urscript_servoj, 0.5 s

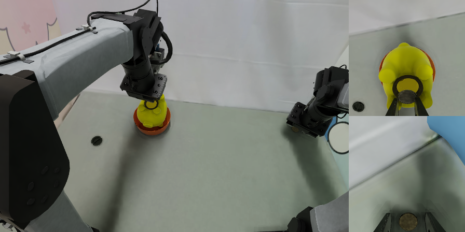R joints -22 101 55 -24 6 16, 329 -384 14, 26 -21 -94, -63 -77 0, 41. L joints -20 103 87 -60 -1 0, 366 98 135, 23 -8 -97, -35 -94 -1, 21. Camera 3 49 561, 57 -4 -82, -4 -100 1
servoj([-0.3858, 1.7710, 0.9562, -0.4235, 0.0980, 0.2794]) # right
rq_move(142) # right
servoj([-0.3475, 1.7982, 1.5197, -1.0513, -0.0090, 0.0041]) # left
rq_move(197) # left

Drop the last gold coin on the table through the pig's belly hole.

servoj([-0.3858, 1.7683, 0.9532, -0.4235, 0.0948, 0.2760]) # right
rq_move(223) # right
rq_move(110) # left
